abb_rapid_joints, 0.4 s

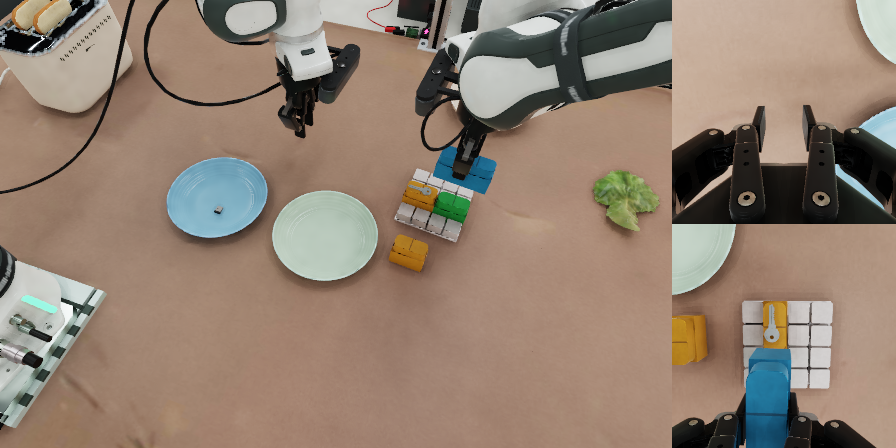R joints 41 15 2 -118 -3 135 -39, 433 -128 155, 1 0 -100, 99 -12 1, 32. L joints 0 26 -35 -118 22 139 46, 483 183 109, 0 0 -100, -99 11 0, 34. Camera -98 -70 719, 52 17 -84, 31 -95 0
T_ROB_R: MoveAbsJ [40.8,15.5,2.0,-118.4,-2.9,134.6,-38.6], vmax, fine, tool0;
T_ROB_R: g_MoveTo 32.2;
T_ROB_L: MoveAbsJ [-0.5,26.1,-35.0,-118.2,21.6,138.6,46.3], vmax, fine, tool0;
T_ROB_L: g_MoveTo 34.2;

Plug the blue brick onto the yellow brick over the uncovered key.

T_ROB_R: MoveAbsJ [39.9,17.0,2.7,-116.8,-2.1,134.0,-39.8], vmax, fine, tool0;
T_ROB_R: g_MoveTo 0.4;
T_ROB_L: g_MoveTo 33.7;
